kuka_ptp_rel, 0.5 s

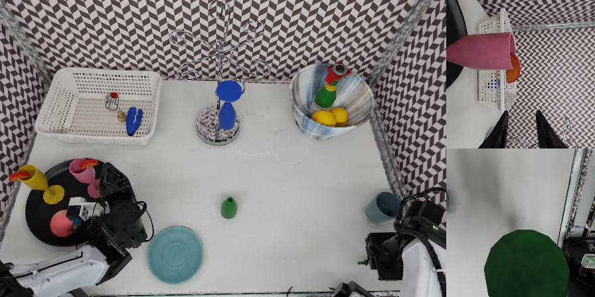R joints -38 58 38 -68 2 52, 107 -395 69, -1 -5 -100, -100 0 1, 7. L joints -39 76 15 55 -65 -93, 309 253 165, 90 44 -6, 7 -1 100, 35. Camera -12 4 851, 49 -4 -87, -2 -100 3

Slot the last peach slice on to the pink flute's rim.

R: GRIP(0.0)
L: PTP_REL {A1 0.36, A2 -2.61, A3 -2.54, A4 0.45, A5 10.66, A6 18.50}
L: GRIP(35.9)
